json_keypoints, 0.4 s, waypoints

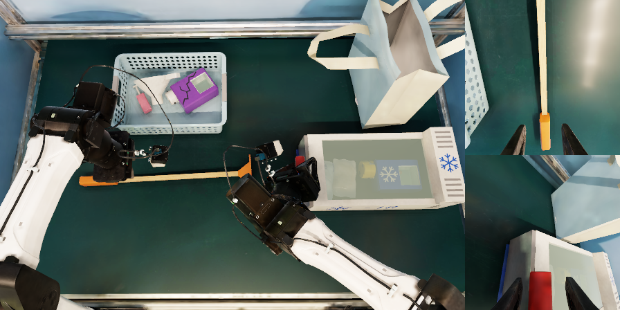R 344 -151 131, 76 -46 -46, 1 -70 72, 44. L 345 240 127, -1 -13 -99, -100 -1 1, 37. Camera 150 -1 853, 29 1 -96, 0 -100 -1
{"right": {"points": [252.2, -95.5, 185.8, 343.2, -128.2, 107.9, 343.9, -172.9, 153.7]}, "left": {"points": [345.5, 255.0, 246.5, 316.6, 239.2, 127.7, 373.2, 239.9, 127.3]}}

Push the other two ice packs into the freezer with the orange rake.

{"right": {"points": [253.1, -95.2, 188.1, 345.0, -125.5, 110.1, 345.3, -172.0, 155.6]}, "left": {"points": [345.6, 254.9, 246.5, 316.6, 239.2, 127.7, 373.2, 239.9, 127.3]}}
